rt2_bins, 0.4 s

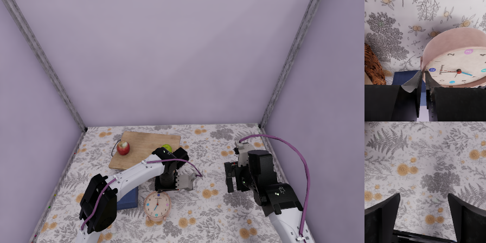R 261 -268 235, 72 13 -68, 18 -98 0, 76. L 289 42 86, -2 3 -100, -100 2 2, 5. Camera -75 -62 885, 71 0 -71, -2 -100 -1

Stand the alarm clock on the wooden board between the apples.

0 128 128 128 128 128 128 21 128 128 128 128 128 128 255
